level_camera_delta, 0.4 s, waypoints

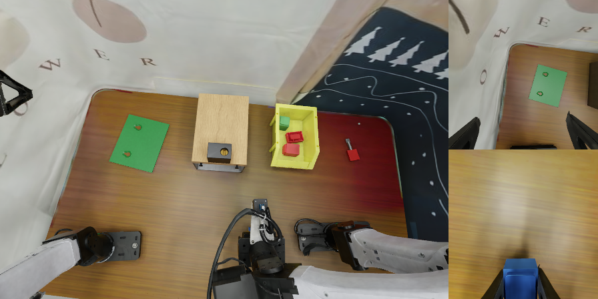R 91 570 -65, 2 95 32, 100 -3 3, 31. L -360 294 172, -1 88 48, 100 0 3, 92. Camera 609, 2 96 27, 100 -2 0

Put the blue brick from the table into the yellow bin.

R593448632497487502494 L500500500
